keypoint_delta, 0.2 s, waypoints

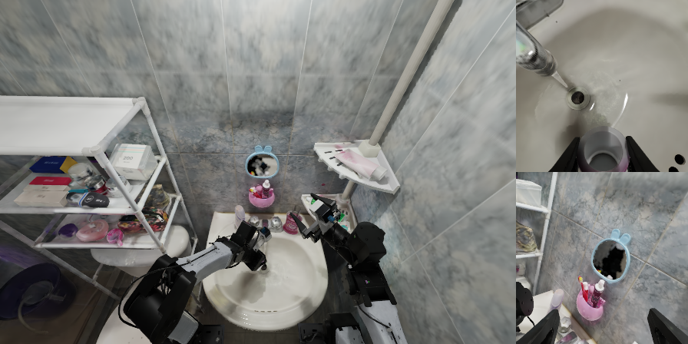R 143 493 351, -61 -2 79, 74 -35 57, 82. L 24 816 328, 51 84 19, 65 -23 -72, 42. Camera 867, 1 71 71, 100 -2 0

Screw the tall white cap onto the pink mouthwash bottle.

R489508495486463481492471493 L486466502513469549567457485
